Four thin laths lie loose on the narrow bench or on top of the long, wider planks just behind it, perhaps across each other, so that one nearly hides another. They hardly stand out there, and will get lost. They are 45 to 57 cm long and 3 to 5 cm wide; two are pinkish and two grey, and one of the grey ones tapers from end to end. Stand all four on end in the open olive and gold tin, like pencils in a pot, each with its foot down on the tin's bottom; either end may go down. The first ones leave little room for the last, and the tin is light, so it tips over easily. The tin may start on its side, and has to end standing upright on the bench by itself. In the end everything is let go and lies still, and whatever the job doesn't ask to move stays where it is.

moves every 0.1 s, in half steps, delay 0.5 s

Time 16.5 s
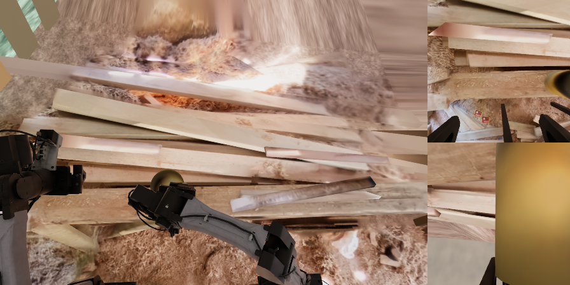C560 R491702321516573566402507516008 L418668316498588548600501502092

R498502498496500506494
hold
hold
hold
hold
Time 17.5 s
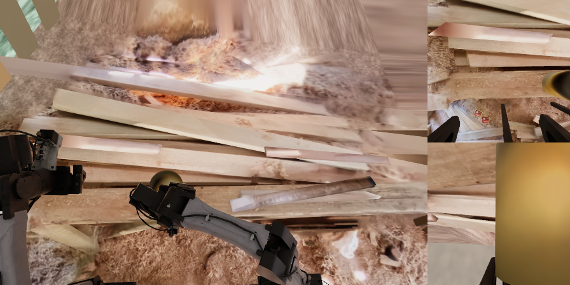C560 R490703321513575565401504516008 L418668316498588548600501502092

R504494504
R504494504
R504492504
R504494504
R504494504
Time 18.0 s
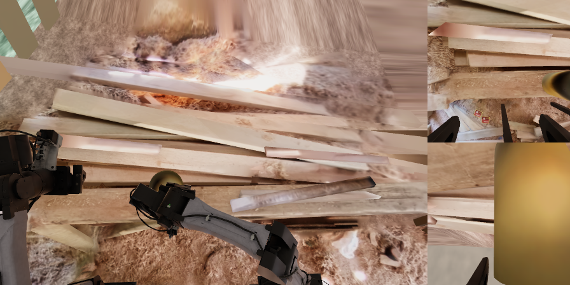C560 R490704320512577563401503515026 L418668316498588548600501502092

R502490502
R502490500
R500478494
R499468488
R503452484500502500500
R513448483500504498500
R531450488496508498500
R548456495492512498500
R568468508490518499500
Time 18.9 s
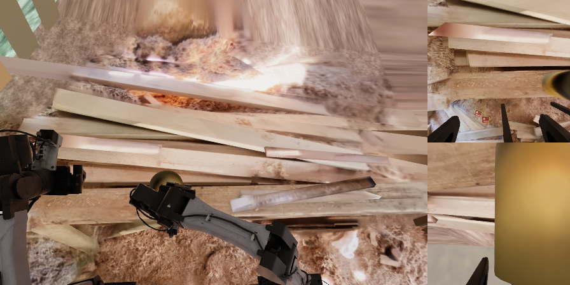C560 R490702320512576564401503515026 L418668316498588548600501502092

R583474521488522503500
R575482523488520503500
R575500521486520503500
R573518518484518503500
R579530523482520505500
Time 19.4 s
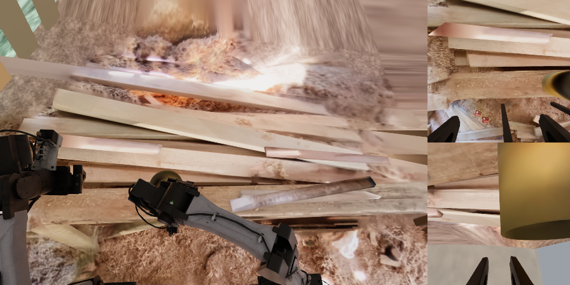C560 R492694320513576563402501519026 L418668316498588548600501502092

R555522517486516505500
R547518519489514511500
R545520521489516513500
R558524528489518515500
R544516527493516514500
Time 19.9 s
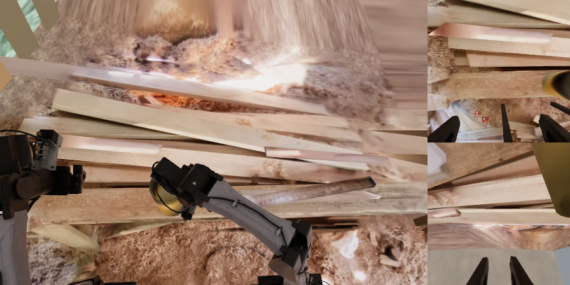C560 R508690327521579557406501533026 L418668316498588548600501502092

R543518525493514514500
R541520524493514516500
R554526529493518518500
R542520527495514516500
R539520524495512516500
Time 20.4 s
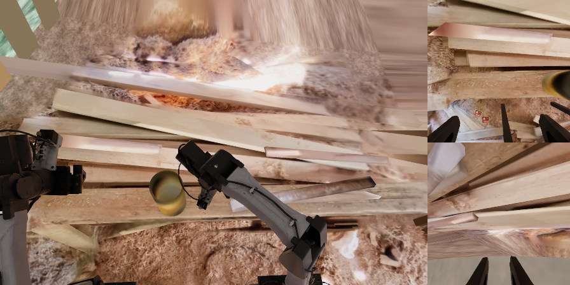C560 R523693334527583549412501547026 L418668316498588548600501502092

R538520526497512518500
R552526531495516520500
R542520527497512516500
R538520526497512518500
R538522526499512518500
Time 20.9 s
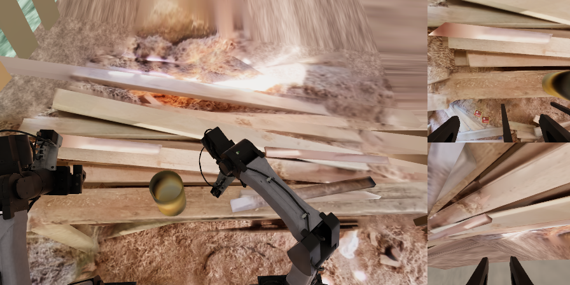C560 R536696340529586542420497560026 L418668316498588548600501502092

R550524531499516520500
R540520526499512518500
R538518526501510518500
R538522526501510520500
R552526531501514522500
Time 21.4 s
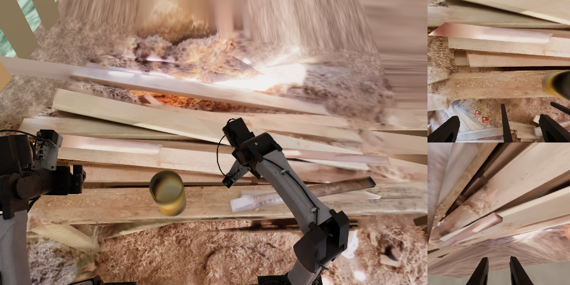C560 R548700345528589537429493570026 L418668316498588548600501502092

R538520526503510518500
R536520528503510518500
R538526528503510520500
R552530535505514522500
R542528529503510518500
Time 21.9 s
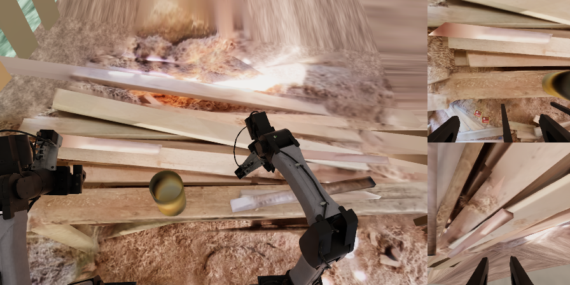C560 R561703350526591532440489579026 L418668316498588548600501502092

R538532530503508518500
R538538532503508520500
R550546535503510522500
R540546530499508518500
R538554530499506518500
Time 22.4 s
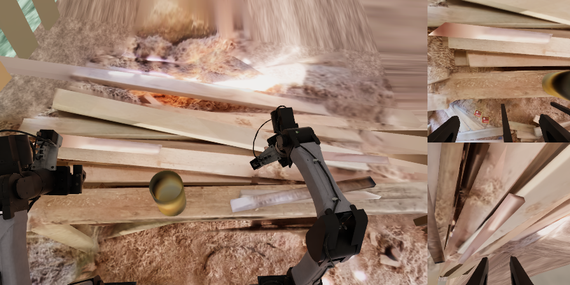C560 R575705355524592531453482587026 L418668316498588548600501502092

R538558534501506520500
R552558539503508522500
R544552533501506518500
R542552533503506520500
R542548537507504520500
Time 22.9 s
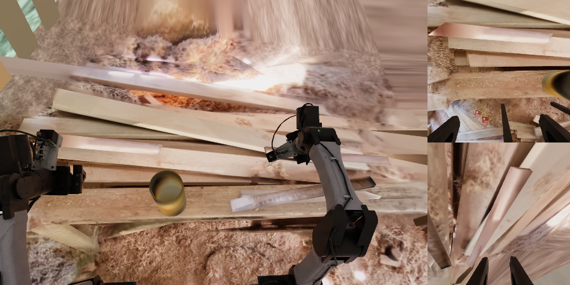C560 R589706358521592532465476591026 L418668316498588548600501502092

R554548541509508523500
R544544537507504518500
R544544541509504521500
R545538545513502521500
R561540548515506523500
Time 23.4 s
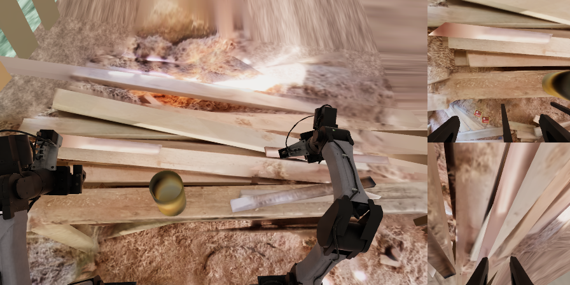C560 R601711361516593532476472593026 L418668316498588548600501502092

R548534541513504519500
R542536541513502519500
R532534540515498517500
R536534542515498517500
R536534536513500517500
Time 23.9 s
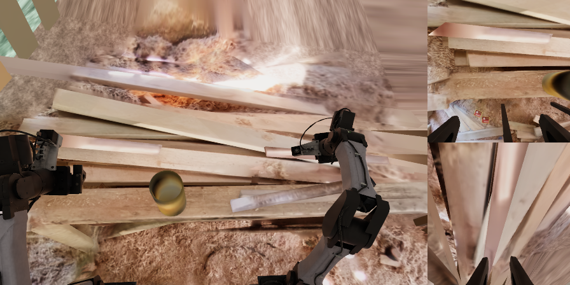C560 R614717363511594533488468594026 L418668316498588548600501502092

R528530536511498515500
R518528535511496513500
R512526535511496513500
R512526531509496513500
R512526531509496511500
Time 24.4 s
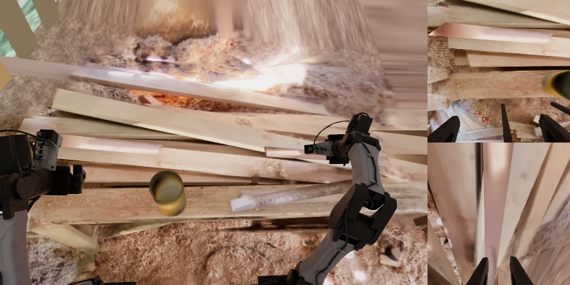C560 R625721365508593536497464593026 L418668316498588548600501502092

R510526529509496511500
R508526529507494510500
R508526529507494510500
R506526526507494510500
R501526522505494510500
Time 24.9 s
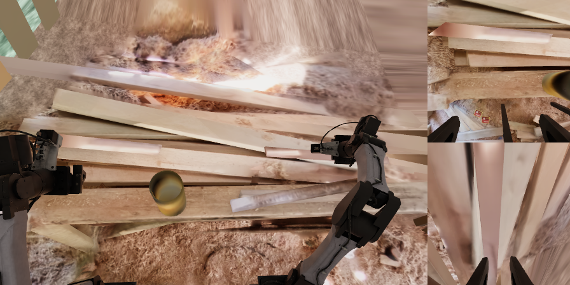C560 R630723366505592539501461592026 L418668316498588548600501502092

R497524522506494508500
R495524524506494508500
R493524524506494508500
R493524524506494508500
R495520520506494506500
